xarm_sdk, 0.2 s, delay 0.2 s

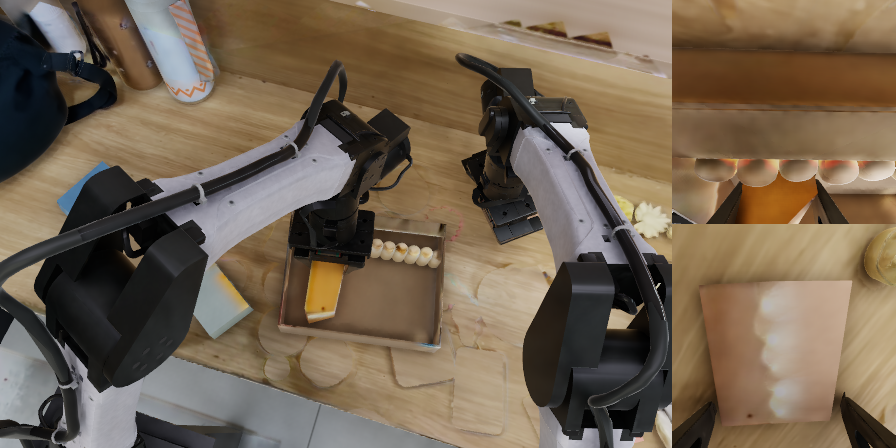R 473 -144 15, 10 -18 -98, -82 -57 2, 90. L 309 65 43, -21 -3 -98, 18 -98 -1, 43. Camera 110 -4 704, 36 11 -93, 29 -96 0
right.set_servo_cartesian([473.2, -144.4, 15.1, 178.8, -11.6, -54.8])
right.set_gripper_position(829)
left.set_servo_cartesian([309.0, 65.2, 43.3, -179.4, 12.3, 10.2])
left.set_gripper_position(397)

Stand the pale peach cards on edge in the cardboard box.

right.set_servo_cartesian([474.7, -143.7, 12.2, 179.2, -11.1, -54.9])
right.set_gripper_position(795)
left.set_servo_cartesian([311.5, 62.3, 29.9, -179.3, 12.7, 10.2])
left.set_gripper_position(0)
